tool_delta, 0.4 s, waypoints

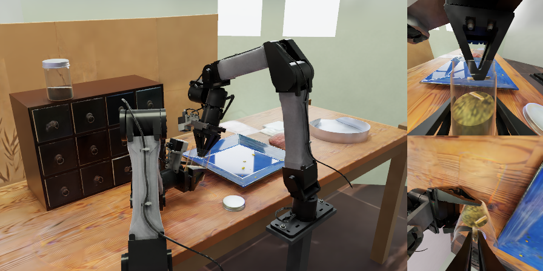R -5 445 982, -27 92 -30, 57 40 72, 10. L -25 490 968, 71 2 71, 71 -2 -71, 63. Camera 559, 0 37 93, 100 0 0

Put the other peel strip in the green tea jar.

R506501502500502500505 L500500500500500500460
